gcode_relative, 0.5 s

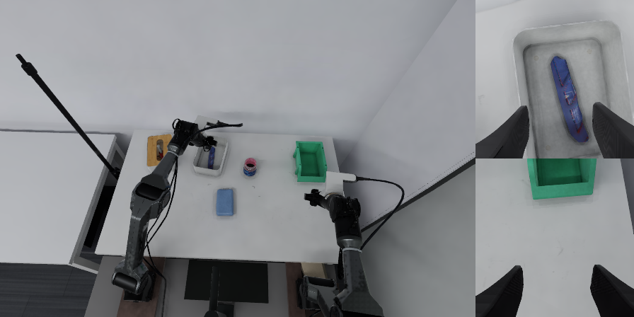R 276 -320 207, 53 -6 -85, -10 -100 1, 51. L 539 123 117, 38 -15 -91, -25 -97 6, 49. Camera -87 -33 1006, 53 1 -85, 4 -100 2

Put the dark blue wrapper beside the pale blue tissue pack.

T1 G91 G1 X0.0 Y0.0 Z0.0 A0.0 B0.0 C0.0 S50.5
T2 G91 G1 X-0.2 Y-14.1 Z0.3 A1.1 B-0.6 C2.0 S50.2
